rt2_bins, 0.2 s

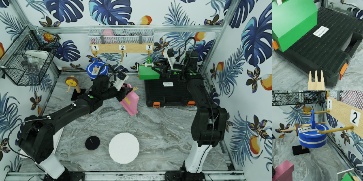R 484 -161 344, 34 94 -8, 94 -34 2, 35. L 413 -19 248, 56 -75 -36, -80 -60 2, 31. Camera -127 -58 898, 63 0 -78, -1 -100 0

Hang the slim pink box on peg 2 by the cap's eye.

0 129 127 127 128 128 127 156 138 135 131 127 128 159 190
